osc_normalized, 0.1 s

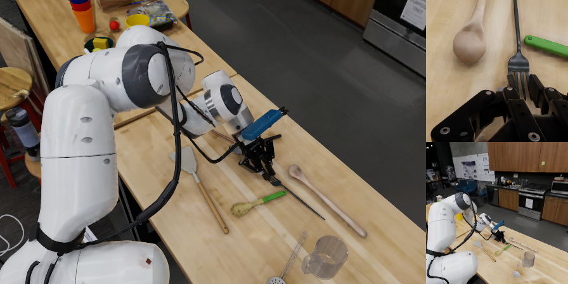R 572 54 17, 0 -72 -69, -100 0 0, 24. Camera -12 -292 919, 46 47 -75, 71 -71 0

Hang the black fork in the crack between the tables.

[-0.003, 0.004, 0.079, 0.000, 0.000, 0.000, 1.00]
